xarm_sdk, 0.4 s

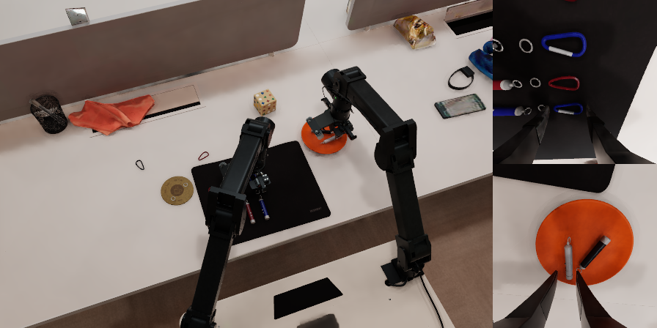R 462 -285 49, -2 0 -100, 100 10 -2, 24. L 402 13 22, 2 3 -100, 100 1 2, 56. Camera -238 265 1246, 49 -17 -86, -33 -94 0
right.set_servo_cartesian([461.6, -284.9, 48.7, -179.1, -0.1, 95.6])
right.set_gripper_position(237)
left.set_servo_cartesian([401.9, 13.5, 21.9, 179.0, -2.0, 90.5])
left.set_gripper_position(542)

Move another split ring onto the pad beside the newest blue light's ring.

right.set_servo_cartesian([461.5, -284.9, 48.5, -179.1, -0.1, 95.7])
right.set_gripper_position(240)
left.set_servo_cartesian([404.8, 42.4, 39.6, 179.5, -1.9, 77.6])
left.set_gripper_position(528)
